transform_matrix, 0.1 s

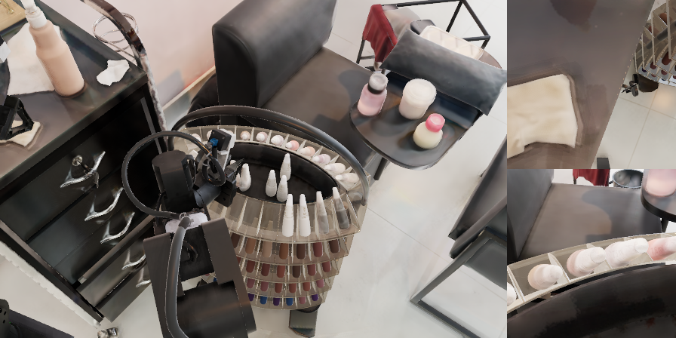R 452 -33 786, 92 -19 -34, -20 -98 1, 23. L 278 281 996, 45 1 -89, 2 -100 0, 92. Camera 6 -242 1522, 51 19 -84, 35 -94 0
right matrix: 0.340 -0.202 0.918 0.452 -0.059 -0.979 -0.193 -0.033 0.939 0.011 -0.345 0.786; gripper: 0.023
left matrix: 0.891 0.021 0.453 0.278 0.017 -1.000 0.012 0.281 0.453 -0.003 -0.891 0.996; gripper: 0.092

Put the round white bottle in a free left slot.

right matrix: 0.346 -0.206 0.916 0.451 -0.056 -0.978 -0.199 -0.034 0.937 0.017 -0.350 0.781; gripper: 0.022
left matrix: 0.891 0.021 0.454 0.278 0.017 -1.000 0.012 0.281 0.454 -0.003 -0.891 0.997
